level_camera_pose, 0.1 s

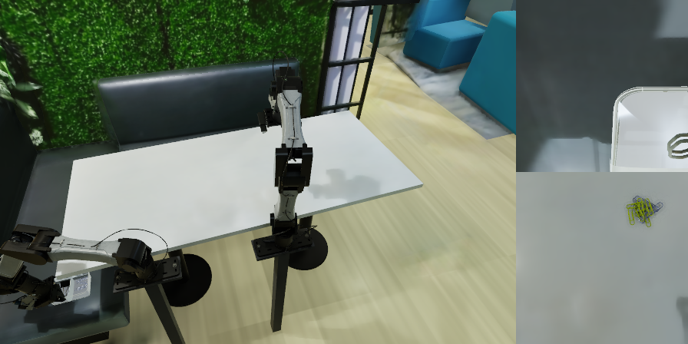R 65 662 932, -11 89 44, 97 1 22, 92. L -754 1208 579, 33 94 11, -31 0 95, 2. Camera 963, 0 68 73, 100 0 0
R516665483489589544597501522092 L312802395533594511469500595002

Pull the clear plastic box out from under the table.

L310805391535593508477500597000
